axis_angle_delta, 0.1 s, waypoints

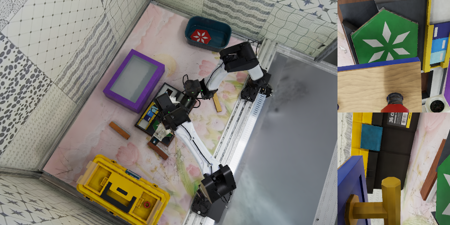R 274 100 104, 11 98 -14, 18 -16 -97, 11. L 289 120 178, 21 -17 -96, 96 -17 23, 22. Camera 158 376 1189, 14 -28 -95, -89 -45 0

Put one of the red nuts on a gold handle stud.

right position: 0.0 0.0 0.4; rotation: 0.22 -0.97 0.04 1.1; gripper: 0.0
left position: 0.0 -0.1 0.0; rotation: 0.21 -0.17 -0.96 29.3; gripper: 1.6
